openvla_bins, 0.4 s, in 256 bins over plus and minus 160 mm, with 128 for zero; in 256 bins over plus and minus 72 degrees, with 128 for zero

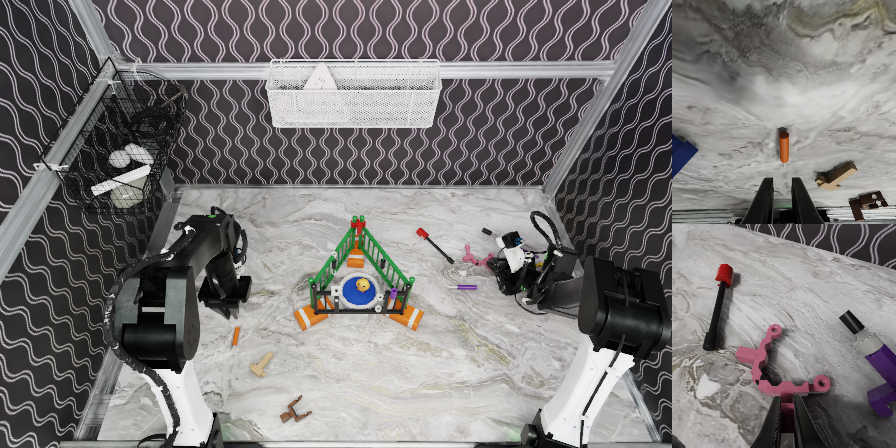R 403 101 1031, -42 -27 87, 87 -40 30, 9. L -234 202 902, 1 79 62, 100 0 -3, 16. Camera 891, -1 -63 -78

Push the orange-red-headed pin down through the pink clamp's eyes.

128 128 128 128 128 128 0 128 131 128 127 128 128 44
